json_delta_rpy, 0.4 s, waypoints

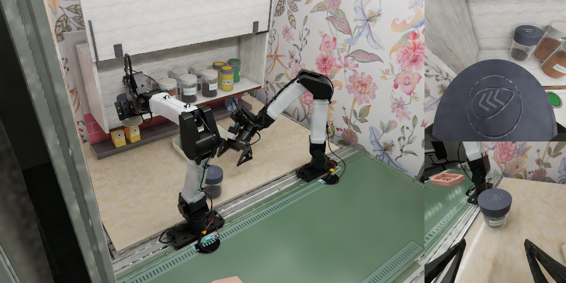R 163 50 101, -28 86 -43, 95 30 -1, 91. L 419 333 295, 86 -2 -50, -2 -100 0, 85. Camera -668 694 866, 69 -47 -54, -56 -83 0

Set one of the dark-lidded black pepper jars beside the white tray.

{"right": {"position": {"x": -35.3, "y": 111.7, "z": -50.7}, "rotation": {"roll": 0.3, "pitch": 0.0, "yaw": -0.5}, "grip": 1.00}, "left": {"grip": 0.71}}
